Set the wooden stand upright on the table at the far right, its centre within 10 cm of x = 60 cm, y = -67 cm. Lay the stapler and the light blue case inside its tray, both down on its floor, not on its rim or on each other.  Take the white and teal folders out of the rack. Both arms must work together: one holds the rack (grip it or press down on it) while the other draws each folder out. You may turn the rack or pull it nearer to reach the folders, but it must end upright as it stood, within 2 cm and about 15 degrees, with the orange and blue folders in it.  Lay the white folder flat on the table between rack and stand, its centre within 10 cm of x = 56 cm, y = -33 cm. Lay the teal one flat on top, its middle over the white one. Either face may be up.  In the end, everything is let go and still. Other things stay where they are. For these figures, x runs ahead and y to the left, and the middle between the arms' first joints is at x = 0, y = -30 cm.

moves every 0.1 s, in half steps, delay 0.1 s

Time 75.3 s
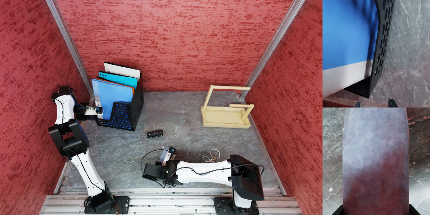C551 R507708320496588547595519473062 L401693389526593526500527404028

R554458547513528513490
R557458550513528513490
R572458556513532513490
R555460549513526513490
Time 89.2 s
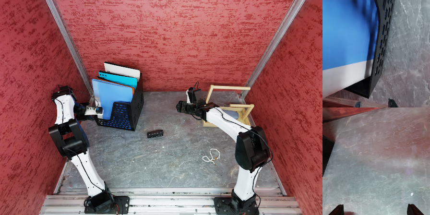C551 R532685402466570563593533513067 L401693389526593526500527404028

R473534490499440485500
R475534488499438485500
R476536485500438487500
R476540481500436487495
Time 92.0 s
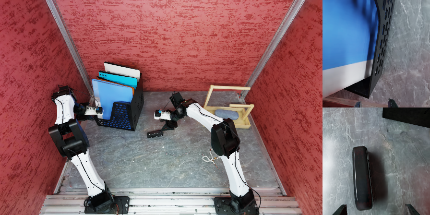C551 R502704381437577495491499600061 L401693389526593526500527404028

R494534470487492498500
R495534474485494499500
R497534473485494499500
R497534473485494499500
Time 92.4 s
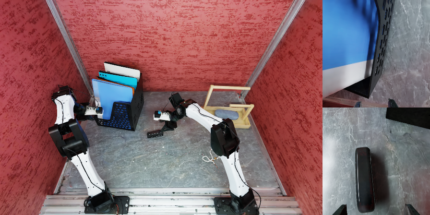C551 R501705381437578495489498599061 L401693389526593526500527404028

R495534474485494499500
R497530478487496498500
R498518482491496499500
R499504490
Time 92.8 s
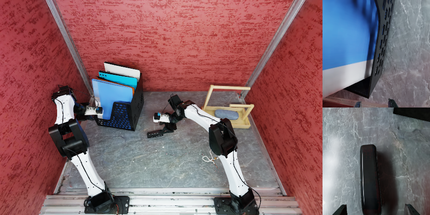C551 R501709378438578489487504599061 L401693389526593526500527404028

R501496496
R502498499
hold
hold
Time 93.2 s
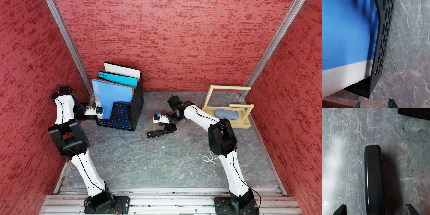C551 R501709377438577488486505599061 L401693389526593526500527404028

R503502501
R503506501499498496500
R502518499496494493500
R502528499494490487500
R495542498493490486500
R494548489493490486500
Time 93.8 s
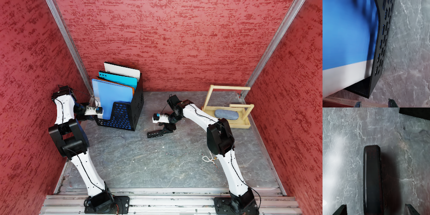C551 R500711378440578484483507598061 L401693389526593526500527404028

R495546485494492487500
R494536489496496489500
R494528496501498491500
R494522502502500493500
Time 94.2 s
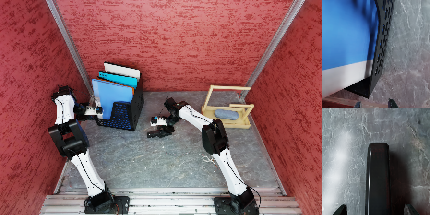C551 R498716375443579479479511597061 L401693389526593526500527404028

R494524502504500494500
R495524504502502495500
R494526506502502495500
R495530504502502495500
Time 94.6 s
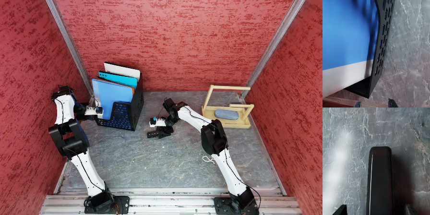C551 R497717375443580479478511597061 L401693389526593526500527404028

R497530503502502495500
R498524505502504495500
R499522504502504493489
R502520506500504494489
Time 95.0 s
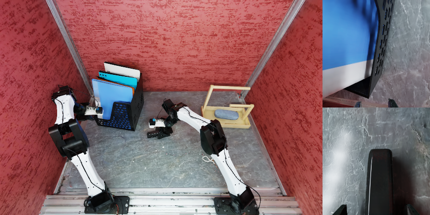C551 R496718375443580479477510597059 L401693389526593526500527404028

R504520505500504494494
R504520505500504494500
R504516505501504496500
R501510504
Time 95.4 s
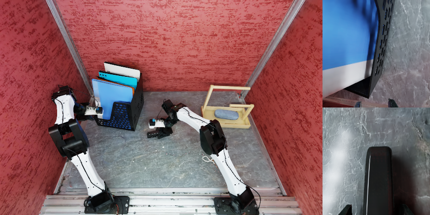C551 R496720375444580479478510597051 L401693389526593526500527404028

R501504502501502497489
R502504499499500498489
R501504497499500498494
hold
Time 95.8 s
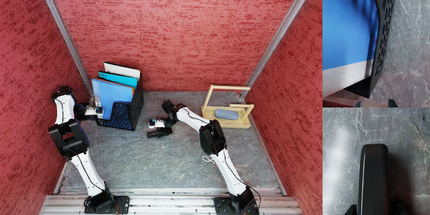C551 R496721376445581480480510597040 L401693389526593526500527404028

hold
hold
R501500497498500501460
R501500497498500501460
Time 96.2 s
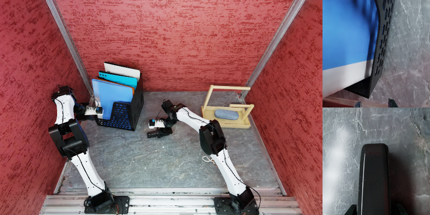C551 R496721376445581481480509597024 L401693389526593526500527404028

R501502497497500499478
R502502495497500499477
R503502497497500499477
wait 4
R501492497
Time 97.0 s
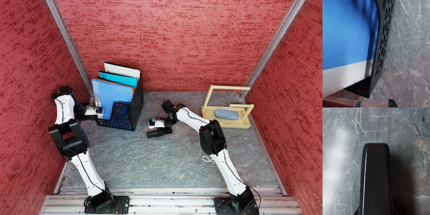C551 R496721376445581481480509597024 L401693389526593526500527404028

R501484497
R500460500
R499436503
R507426508501510504490
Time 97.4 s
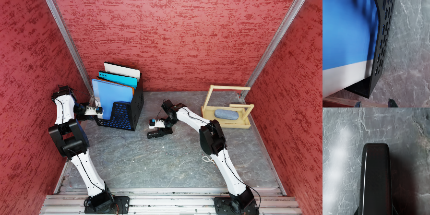C551 R497720374446582479480512597024 L401693389526593526500527404028

R517426511502520506490
R534436514502536506490
R539422527508546510490
R543406546517554513490
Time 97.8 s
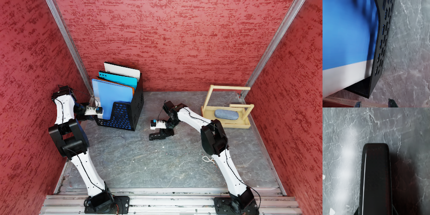C551 R501720370449583476489522597024 L401693389526593526500527404028

R542406562520556514490
R543410563522556514490
R547414562522556514490
R552414558521556512490
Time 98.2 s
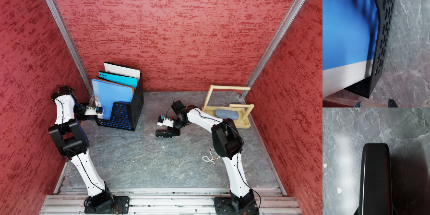C551 R511715372446584489516522596024 L401693389526593526500527404028

R556412559521558512490
R559408562523558511490
R564410563523558511490
R568414563523558511490
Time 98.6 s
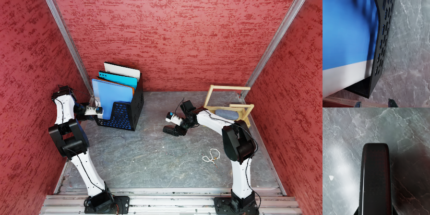C551 R523711375448585506545522586024 L401693389526593526500527404028

R570416563524558509490
R574420561524556509490
R576420561525556506490
R578424562525556506490
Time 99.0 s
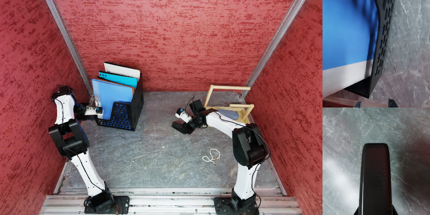C551 R536708378453586519567521571024 L401693389526593526500527404028

R582426561525558506490
R582430561527558505490
R585432562527558505490
R587434563529558505490
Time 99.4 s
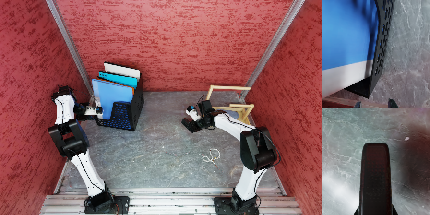C551 R547707381461587530583519552024 L401693389526593526500527404028

R588436565529558505490
R590440564528558503490
R590442564530556502490
R592446564530556502490
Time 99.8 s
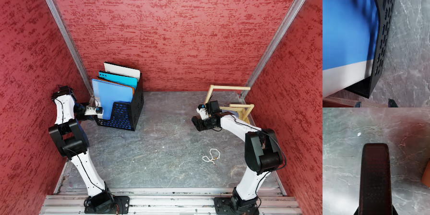C551 R562708385474588540595517525024 L401693389526593526500527404028

R594448563530558502490
R591448568532556502490
R586450572532554500490
R577458583529544498490
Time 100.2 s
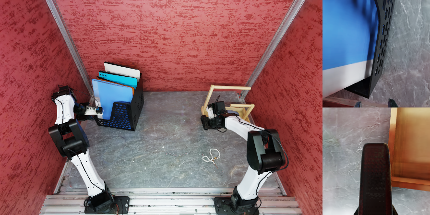C551 R573709389485587547599517501024 L401693389526593526500527404028

R572470594527536497490
R550478610525522498490
R535476613527512497490
R525474585522508497490
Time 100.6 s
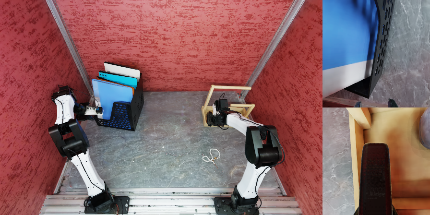C551 R581712400492586551598516489024 L401693389526593526500527404028

R522490558520506497490
R521502542518506496490
R519512538516506497490
R519510530513506495490
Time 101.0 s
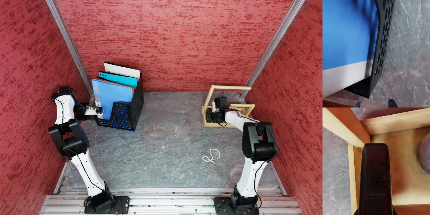C551 R581715404492585552598516488024 L401693389526593526500527404028

R517498532516504497490
R517482537520504497490
R518486534518504498490
R517492532518504498490
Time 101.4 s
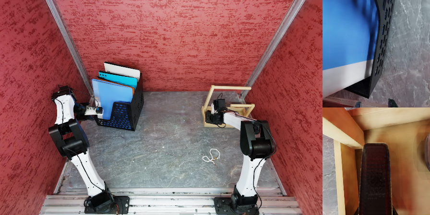C551 R582718405492585552598516488024 L401693389526593526500527404028

R518496528516504497490
R517496524514504497490
R517500519512504498490
R517504518509504497490
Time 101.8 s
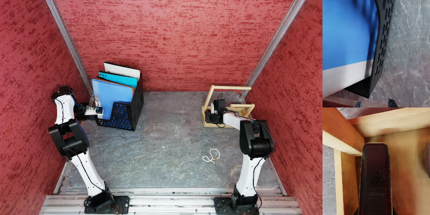C551 R582719407492583555598516489024 L401693389526593526500527404028

R518504515508504497490
R517502513508504497490
R518502509505504496490
R517502507505504496490
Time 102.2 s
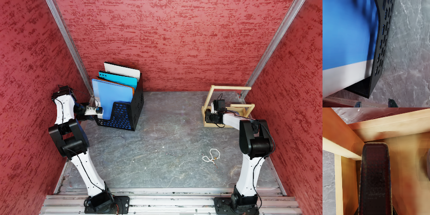C551 R582719408492582556598517489024 L401693389526593526500527404028

R517502507505504496490
R517502507505504496490
R516502505503504497490
R514502504
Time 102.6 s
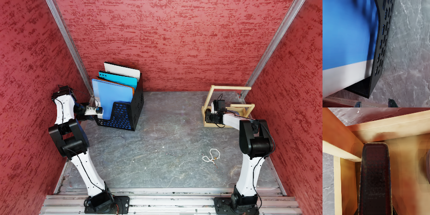C551 R582719408493581558598517489024 L401693389526593526500527404028

R511500501
R506500500
R504500499
hold
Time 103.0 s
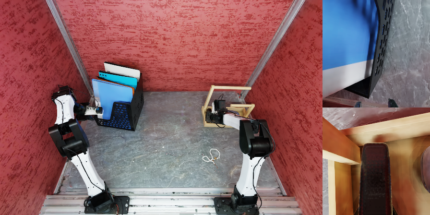C551 R583719409494581558598516488024 L401693389526593526500527404028

hold
hold
R502500499500500500514 L501502504
R501500497500500500511 L502506506
R501494497500500500510 L505514513
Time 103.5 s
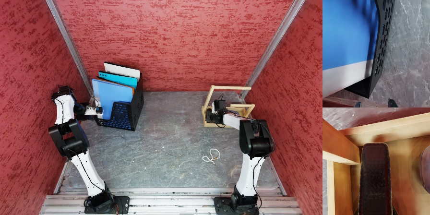C551 R584720408495581558598515487035 L401693389526593526500527404028

R497484499 L509522520
R495464498 L513538525
R494444496 L515554526
R496416493 L513564521
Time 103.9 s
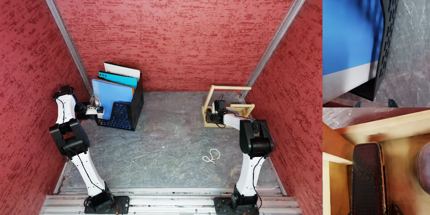C551 R584720408495582557598515487035 L402694391526593527500528404028

R494390494 L512570515
R490366491508498504500 L508558512
R485350493514498504500 L506546511
R479356476518498502500 L503536509
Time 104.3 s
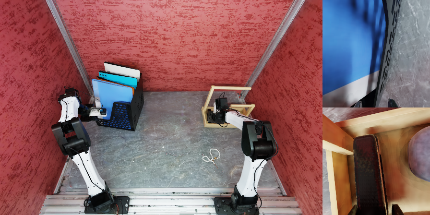C551 R585712403496586552598513485035 L404701392526593527500528404028

R475368458518496502500 L503530508
R477392457516498503500 L504528505
R472410444512494504500 L505528502495500498493
R471418440513492502500 L504530501495500498493
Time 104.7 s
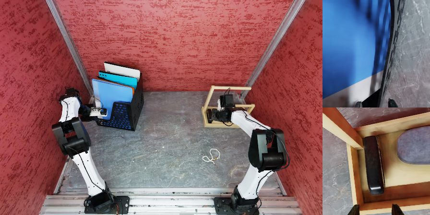C551 R585699396497584554598513485035 L404701393526592528500529404025

R475424439513490502500 L504530501493500498500
R483418438519484500495 L504524501495500498494
R492418439524480496495 L504514499497500499494
R497422431525474493500
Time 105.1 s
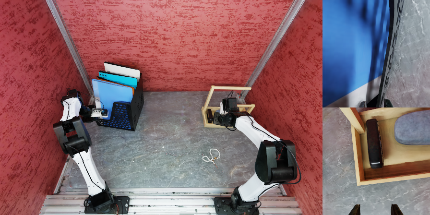C551 R585694385497584554598512487032 L404705393527593526500527404017

R494432458522478497500
R496430459524476496500 L498494501501498502484
R497434454524472496500 L498494501501500502484
R498436439523470494500 L498494501501498502490
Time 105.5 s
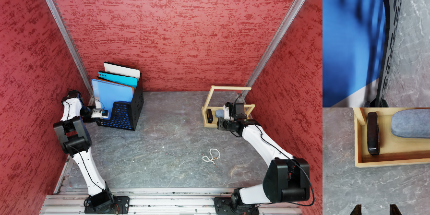C551 R587689375497581558600508495031 L405705393527593525499526403010

R493432456524474496500 L493494504502494499492
R490436465522476497500 L494494508504496499494
R488448470518476498500 L496494508504500501494
R491456467516478499500 L496494508504500501494
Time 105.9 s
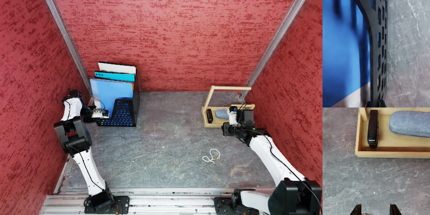C551 R590684366495578562600504504031 L405705392527593524500525403007

R488454472517480500500 L496494508
R486452477519480500500 L496494508
R484454484517482500500 L496494508
R482460491515484501500 L496494508
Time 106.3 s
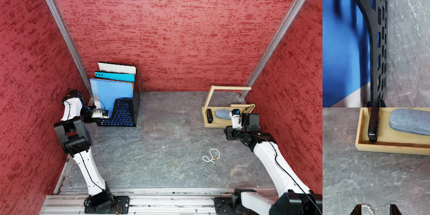C551 R591683361493578563600502508031 L405705392527593524500525403007

R483462493516486503500 L498494507
R484462491516486503500 L498494507
R487458487518486502500 L498494507
R486454490518486502500 L498494507
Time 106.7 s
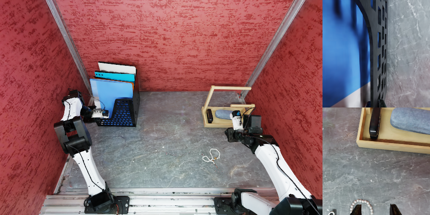C551 R591682359492577563599501511031 L405705392527593524500525403007

R484458495518486502500 L498494507
R481464500516488503500 L498494507
R482466504514488504500 L498494507
R482466504514490504500 L498496507
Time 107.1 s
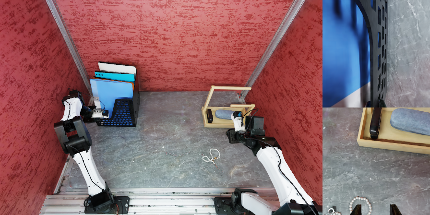C551 R591681357492577563599500513031 L405705392527593524500525403007

R481464507516490503500 L498496507
R481462507516490505500 L498496507
R484466508516492503500 L498496505
R490472508511494502500 L498496505
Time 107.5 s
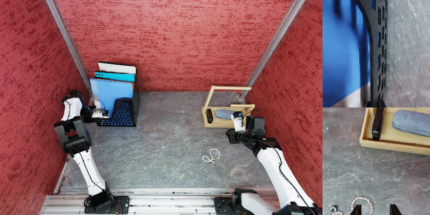C551 R591680357490575565599501514031 L405705392527593524500525403007

R493482511509496501500 L498496505
R497488510 L498496505
R499490509 L498496505
R500492506 L498496505
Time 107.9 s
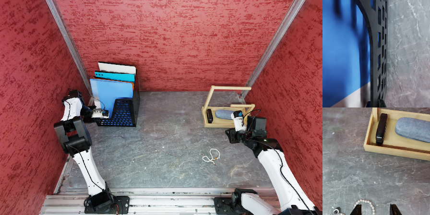C551 R590678358488573567599501517031 L405705392527593524500525403007

R501494504 L498496505
R501496502 L498496505
L498496505
L498496505
L498496505
L498496505
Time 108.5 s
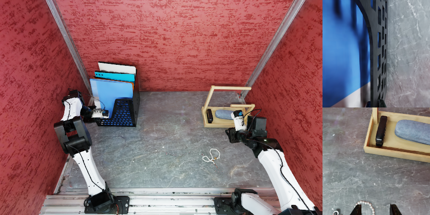C551 R590677358488572568599501517031 L405705392527593524500525403007

L498496505
L498496505
L498496505
L499496504502494499504
L503494503502488499500
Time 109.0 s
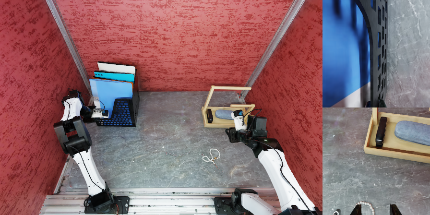C551 R590677358488572568599501517031 L405705392526593524501525403007

L505492502502482499500
L509492497502478499500
L515492488500474500500
L518492483498472501500
